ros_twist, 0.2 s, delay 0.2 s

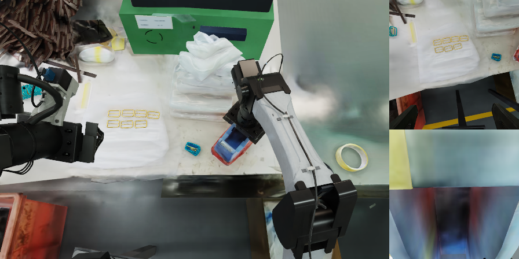R 427 -89 97, 8 -5 -100, -56 -83 0, 67. L 272 266 309, 47 -2 -88, -2 -100 1, 91. Camera 133 12 743, 39 6 -92, 15 -99 0

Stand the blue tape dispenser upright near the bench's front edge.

right_twist: {linear: {x: -0.002, y: -0.004, z: -0.005}, angular: {x: -0.01, y: 0.02, z: 0.02}}
right_gripper: {position: 0.026}
left_twist: {linear: {x: 0.000, y: 0.000, z: 0.000}, angular: {x: 0.00, y: 0.00, z: 0.00}}
left_gripper: {position: 0.092}
